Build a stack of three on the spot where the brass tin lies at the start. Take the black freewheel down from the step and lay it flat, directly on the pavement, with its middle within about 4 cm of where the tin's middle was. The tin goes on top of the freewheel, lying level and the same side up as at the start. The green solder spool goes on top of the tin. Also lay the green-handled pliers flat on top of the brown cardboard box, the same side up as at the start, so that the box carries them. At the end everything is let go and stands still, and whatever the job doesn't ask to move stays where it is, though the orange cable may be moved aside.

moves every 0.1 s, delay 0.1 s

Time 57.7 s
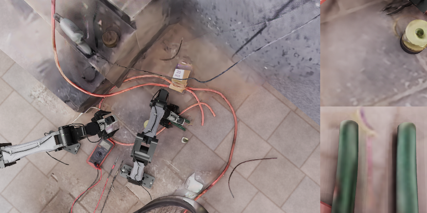C586 R524799250557576469453500412092 L442755250563572530543500409091

R498499501
R498500500
R498501500
hold
R498500500499500500460
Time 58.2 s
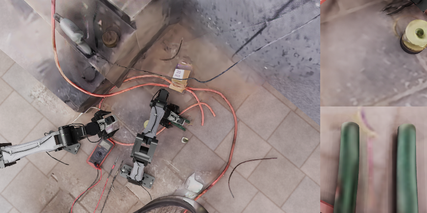C586 R524799250557576469453500412092 L442755250563572530543500409091

R498500500499500500460
R499500499499500500468
R499501499499500500479
R500501499499500500479
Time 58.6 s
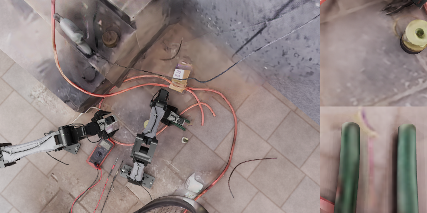C586 R524798250557576470453500412065 L442755250563572530543500409091

R499501499499500500479
R500487498499498500490
R500473499499496500490
R500451501499490500490
R502431505500485499490
R504432515501479498490
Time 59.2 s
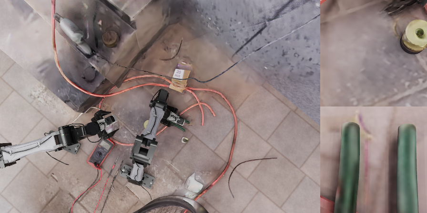C586 R524794249556577470455498411065 L442755250563572530543500409091

R505443522501475498490
R504466527499472498490
R504482532498470498490
R505488538501470497490
